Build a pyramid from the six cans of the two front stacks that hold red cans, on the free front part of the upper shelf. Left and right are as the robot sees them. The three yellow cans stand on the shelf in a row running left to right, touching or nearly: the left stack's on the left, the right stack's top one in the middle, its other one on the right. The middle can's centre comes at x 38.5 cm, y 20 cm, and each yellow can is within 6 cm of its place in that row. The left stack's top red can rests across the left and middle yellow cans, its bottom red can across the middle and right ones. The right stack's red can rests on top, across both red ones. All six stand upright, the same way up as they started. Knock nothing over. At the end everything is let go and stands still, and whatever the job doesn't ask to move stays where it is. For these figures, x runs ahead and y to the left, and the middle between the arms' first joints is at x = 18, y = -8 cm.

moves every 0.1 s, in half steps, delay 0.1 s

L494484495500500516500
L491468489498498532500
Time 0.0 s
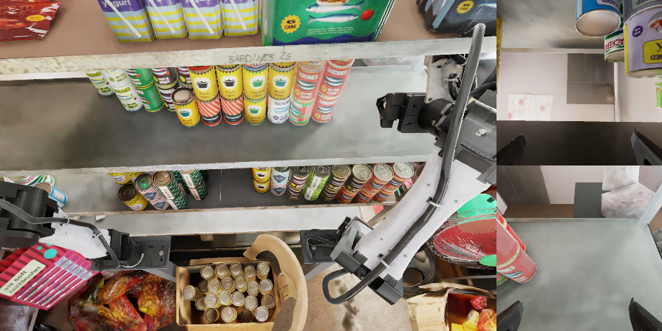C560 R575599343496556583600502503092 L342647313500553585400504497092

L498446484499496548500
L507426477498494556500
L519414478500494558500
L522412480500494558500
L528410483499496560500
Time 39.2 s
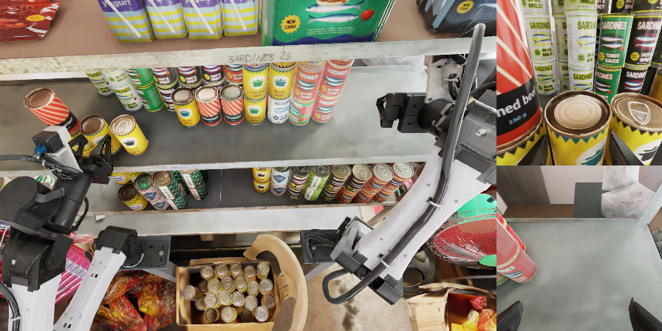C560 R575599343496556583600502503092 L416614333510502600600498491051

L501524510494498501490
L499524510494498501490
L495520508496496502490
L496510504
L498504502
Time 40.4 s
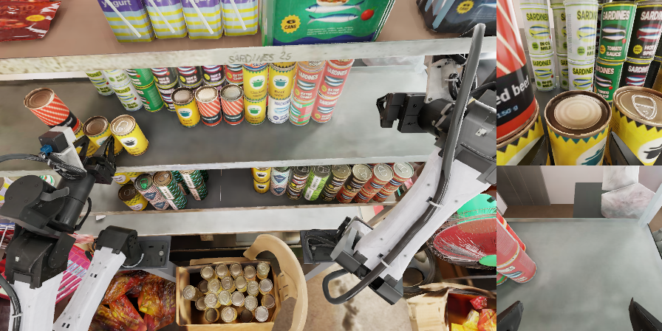C560 R575599343496556583600502503092 L416617334509504599600498491054

L498500500
L494500499498496500490
L491496487498496500490
L493492475498498500495
L492470463
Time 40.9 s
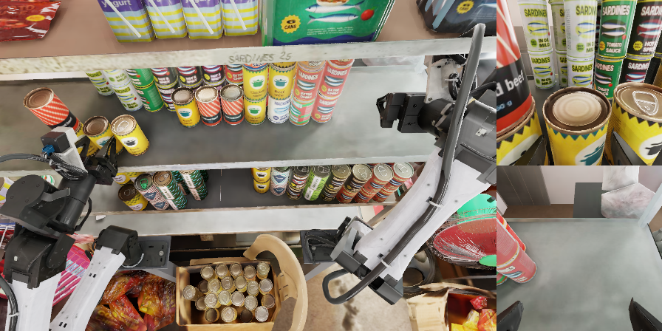C560 R575599343496556583600502503092 L416619333509508599600499491054

L491446453506500499500
L495414457508502499500
L504394464506506499500
L536410482502526500500
L559444498498540500500
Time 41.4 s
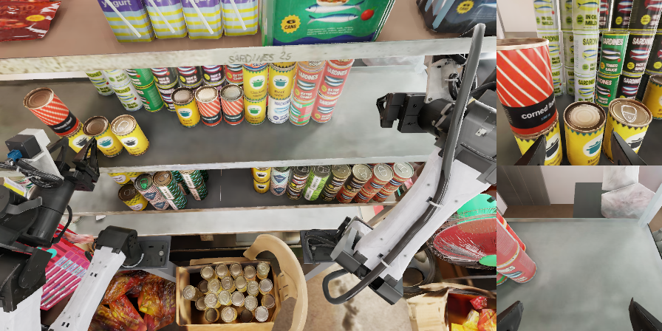C560 R575599343496556583600502503092 L414603325508502600600498492054

L578478505496550502500
L584488503496552502500
L590490502498554502500
L600486501500558500500
L606492504500554502500
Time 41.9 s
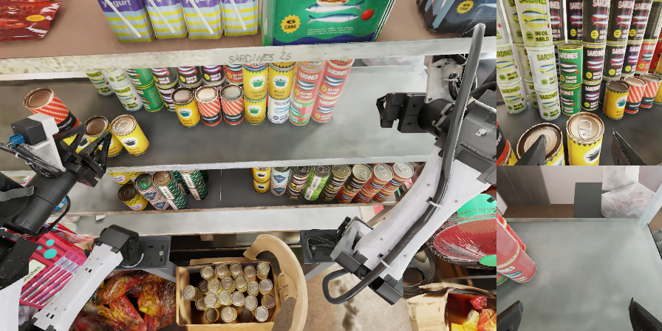C560 R575599343496556583600502503092 L432599326546502589589498454054

L606500510498546502500
L584510521496528504500
L570520540493504505500
L580522537493502505500
L587522536493498507500
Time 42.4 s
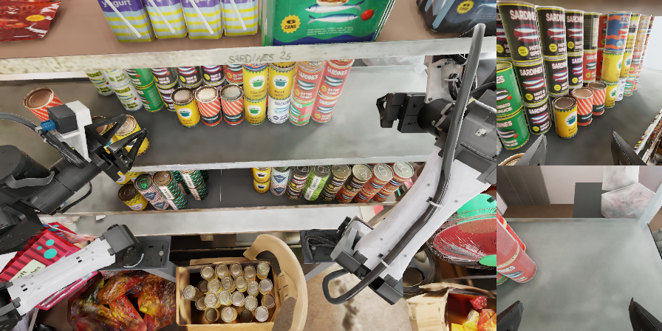C560 R575599343496556583600502503092 L449596327565500576576498435054

L557524534493490507500
L552524536495474506500
L551518534496466504500
L544524535495464506500
L530528539493452505500
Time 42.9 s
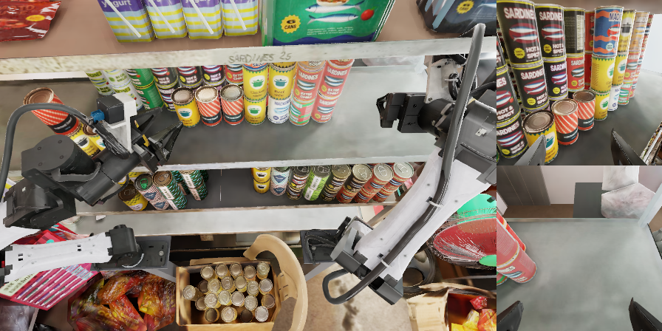C560 R575599343496556583600502503092 L464598333558503581582500442054

L519516532496450500500
L510512523496456500500
L504506521498458500500
L502494516500462496500
L501484512501466492500
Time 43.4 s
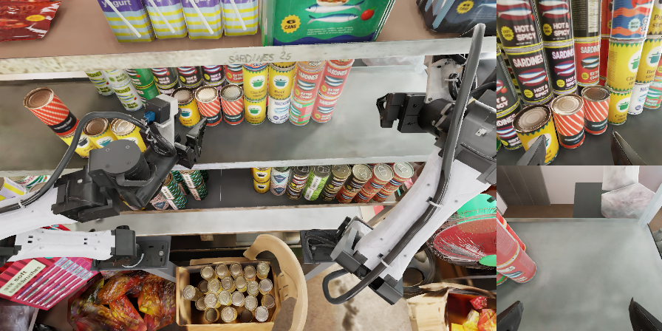C560 R575599343496556583600502503092 L471603338534506594594504466054

L499484508501470492500
L501484506501472492500
L503484506501472492500
L508486505501472492500
L506488503501478492500
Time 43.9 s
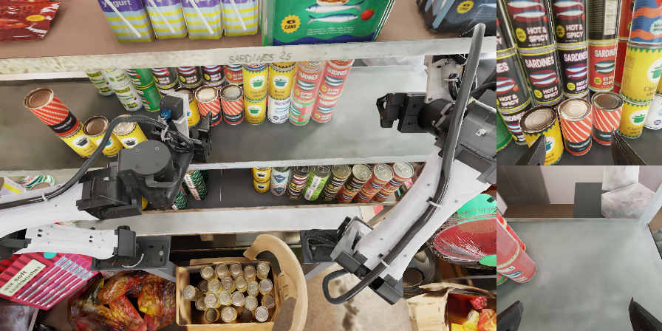C560 R575599343496556583600502503092 L473603340518505598598504482054

L502488498501486492500
L498484496499492492500
L500482496499496492500
L503486494501500492500
L507490495
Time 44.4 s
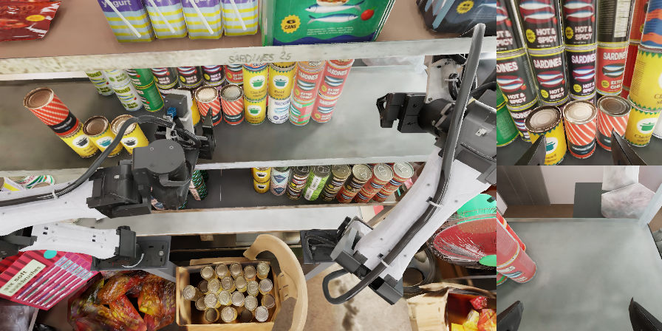C560 R575599343496556583600502503092 L472602341512504599599502488054

L504494496
L504498498
hold
hold
hold
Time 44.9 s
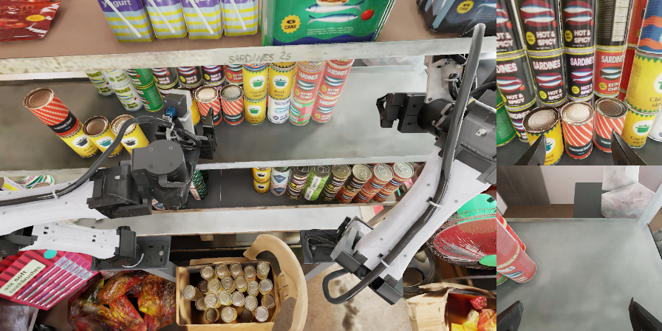C560 R575599343496556583600502503092 L473601340512504599599500488054

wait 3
L501506506500498500500
L501514510500496500500
L503536526500490502500
L506558541498484504500
L504580551497482510500
L504582551497484510500
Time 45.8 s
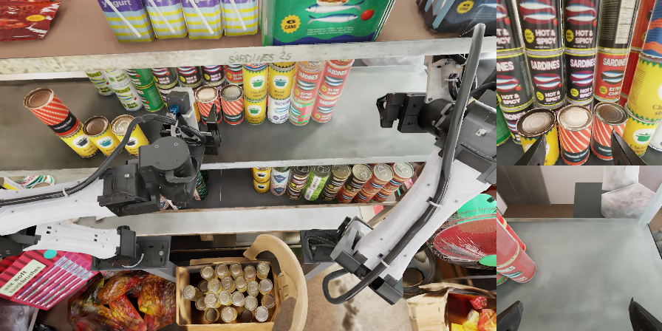C560 R575599343496556583600502503092 L475605345507503600600497493054

L499570542497488508500
L497550528497494508500
L497542526497498508500
L497538528497498506500
L499540530497500508500
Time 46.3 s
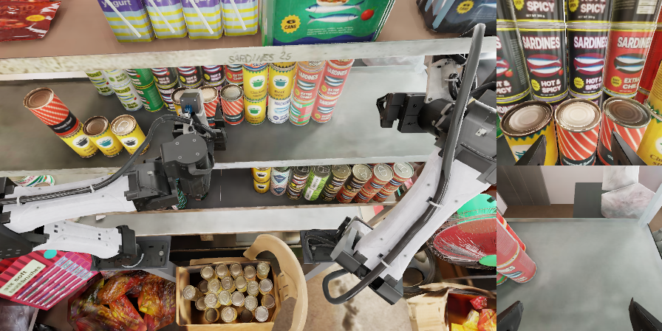C560 R575599343496556583600502503092 L474610351500503600600496500054

L503542526497500510500
L503540525497502510500
L502538522497502512500
L500538522497502512500
L499536524497502510500
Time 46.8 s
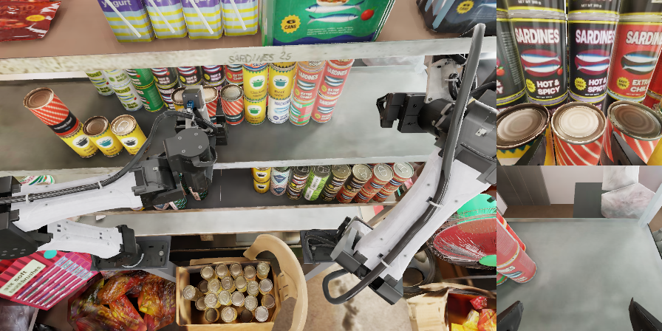C560 R575599343496556583600502503092 L475612354499503600600496501054

L500536520497502512500
L500534514497502512500
L499532510497502512500
L497532508497500510500
L497532508497500510500
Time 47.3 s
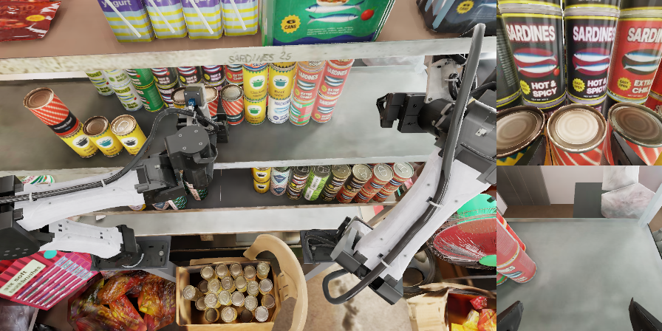C560 R575599343496556583600502503092 L475613356500503600600496500054

L497532508497500510500
L497524506497500508500
L498512504
L500504502
hold
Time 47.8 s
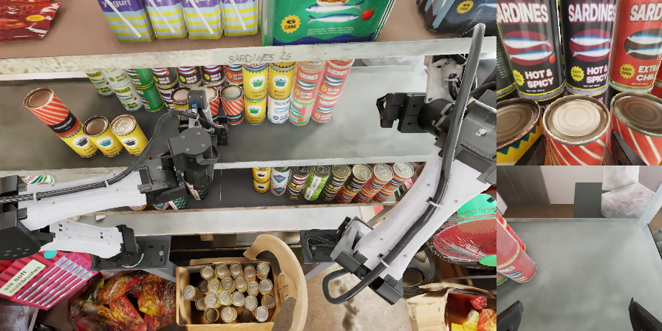C560 R575599343496556583600502503092 L475616357501504600600500499054

hold
L498502500500500502485
L498502500500500502485
L500502500500500502489
L500502500500500502489
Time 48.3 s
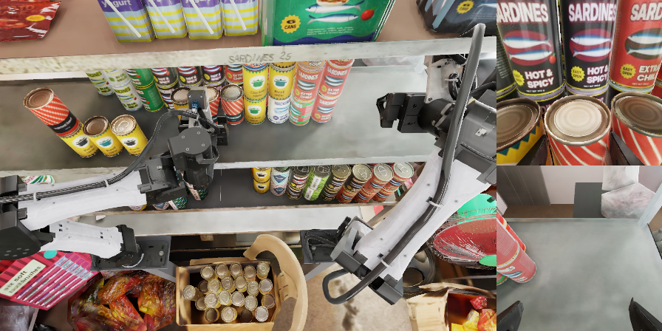C560 R575599343496556583600502503092 L475616357501504600600500499052

L500502500500500502489
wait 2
L501494494500502500490
L499486488500504500490
L501462474500512500490
L500440464500518500490
L501406450501528494490
L503378440503538488490
L493366435504546478490
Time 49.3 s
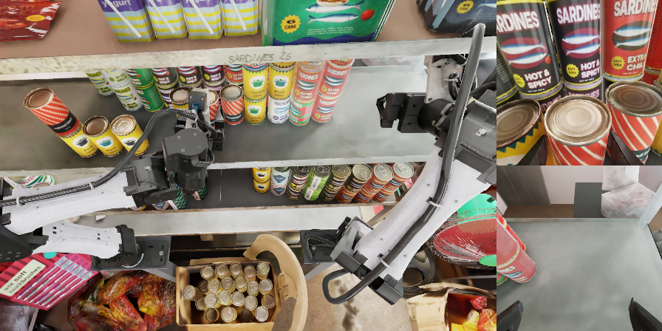C560 R575599343496556583600502503092 L475614351511510599599512488052

L479366433505550472490
L471388434505552472490
L471406434505556474490
L467418432504558478490
L461426429502560480490
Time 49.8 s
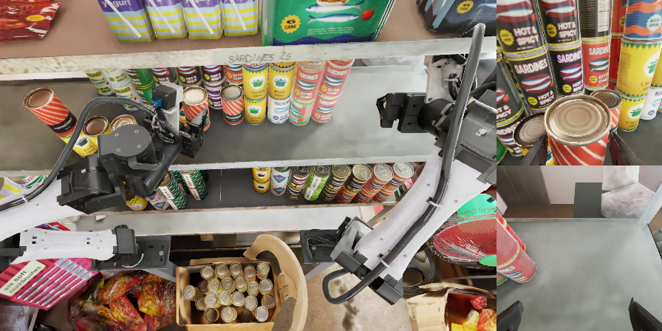C560 R575599343496556583600502503092 L468601339545511589589506454052

L447430434504552482490
L439430433504546480490
L439426433506542479490
L440424441506530479490
L450428446508522479490
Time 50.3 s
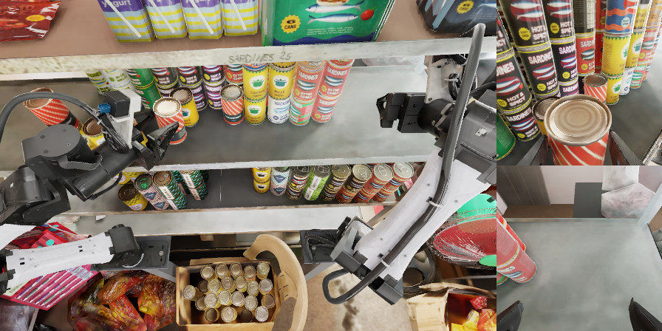C560 R575599343496556583600502503092 L455599332560514579579503439052

L455430453510516479490
L460442461508512483490
L464442464510508483490
L468438462512508483490
L473438467512508483490
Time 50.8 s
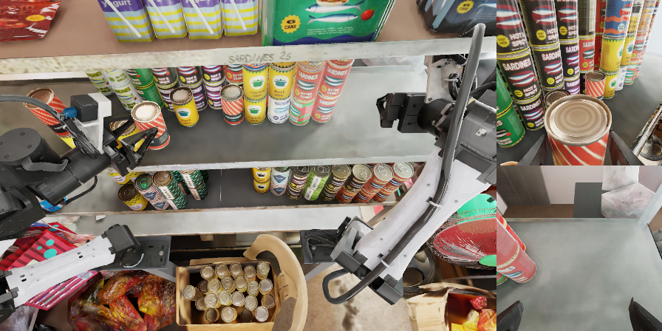C560 R575599343496556583600502503092 L449598328564513576577501436052

L473440471512504485490
L475440469512504485490
L471440467512502485490
L465440468512500483490
L467440470512500483490
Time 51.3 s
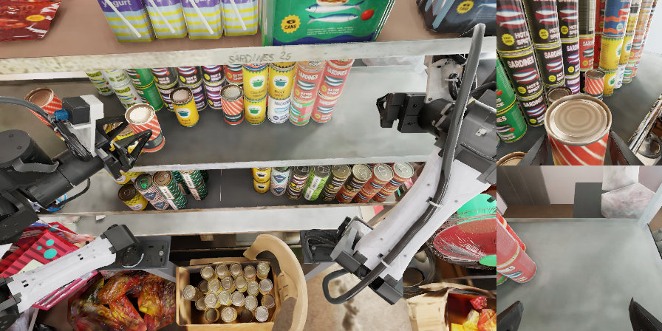C560 R575599343496556583600502503092 L446598327563513577577500436052

L475440473512502483490
L485442472512506485490
L487444470514506485490
L489444471513506487490
L489444473513504487490
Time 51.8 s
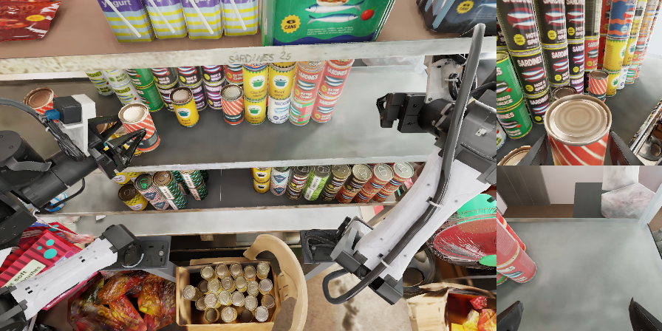C560 R575599343496556583600502503092 L444597327562512577578499437052

L488454479511502489490
L493472487507502493490
L496488496
L500494498
hold
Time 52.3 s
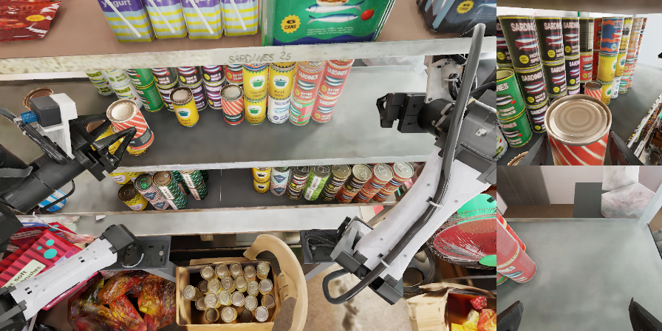C560 R575599343496556583600502503092 L443591324565505576576499435052

hold
hold
hold
hold
hold
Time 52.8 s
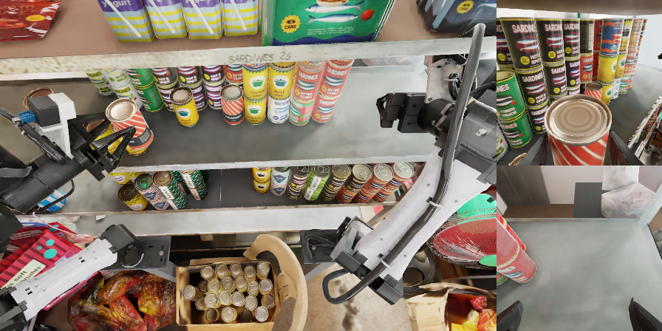C560 R575599343496556583600502503092 L443591324564505576576499435051

L487500507500492500490
L476500514498484500490
L455502525498470500490
L438502531498460500490
L432508535498454500490
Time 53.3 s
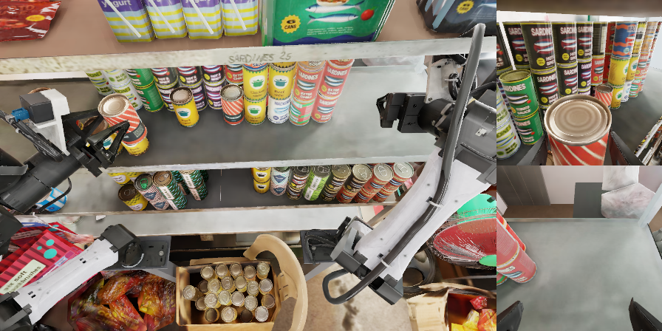C560 R575599343496556583600502503092 L437590328553504585585499447051

L438508529498460500490
L449508525498466500490
L455512523496470500490
L466514520496476500490
L468516521496478500490
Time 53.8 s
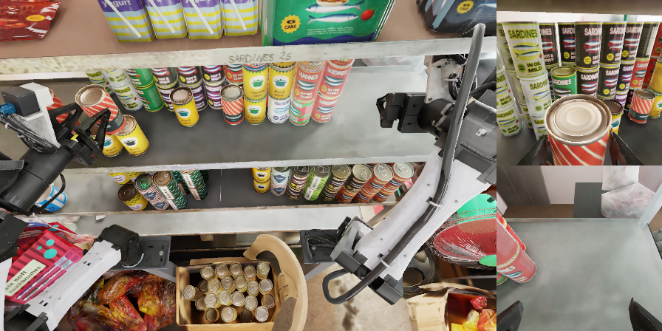C560 R575599343496556583600502503092 L427589332532503595595499468051

L472518519496480500490
L478520518496484500490
L486528515494490499490
L490538515494492501490
L496546514492496501490
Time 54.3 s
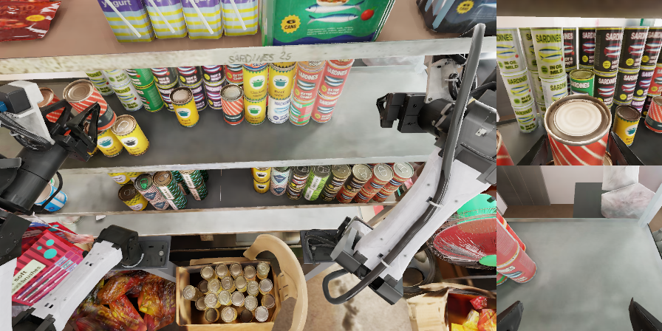C560 R575599343496556583600502503092 L423589333524501597597499476051

L501546512492498501490
L501538512492498501490
L501530512492498501490
L501528512492498501490
L501528512492498501490
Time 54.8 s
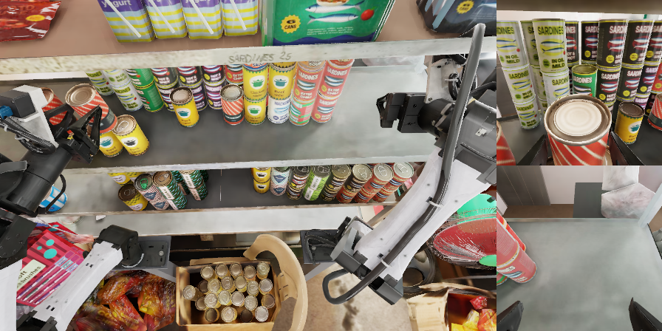C560 R575599343496556583600502503092 L423591333524502597597499476051

L501528512492498501490
L499524510494498501490
L499514506
L502508502
hold
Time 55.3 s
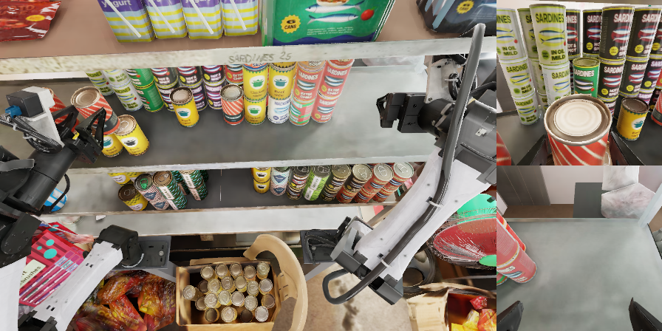C560 R575599343496556583600502503092 L423594335523505597597499477051

hold
hold
hold
L500500500500500500514
hold
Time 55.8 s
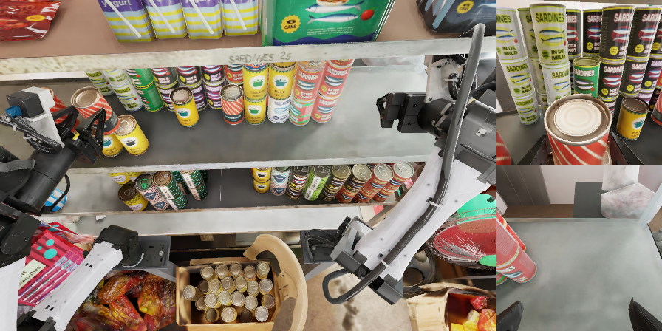C560 R575599343496556583600502503092 L423594335523504597597499477055

hold
L500502500498500500491
L497502490498500500490
L494502479498500500495
L487500454
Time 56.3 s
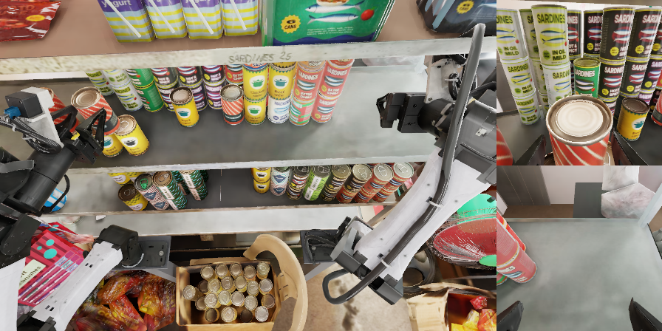C560 R575599343496556583600502503092 L423595334523505597597499477055

L479494433
L465484436504488498500
L451476450508474499500
L445484474506464499500
L449492488502462500500
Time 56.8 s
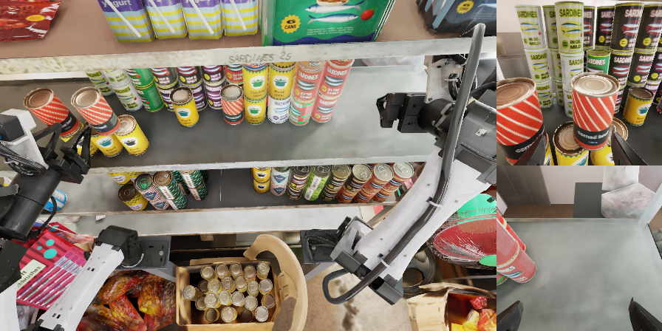C560 R575599343496556583600502503092 L414596325507505600600499494055

L449494492502462500507
L450496495502460500507
L459498508502468500500
L468498521502478500500
L489506525498494500500
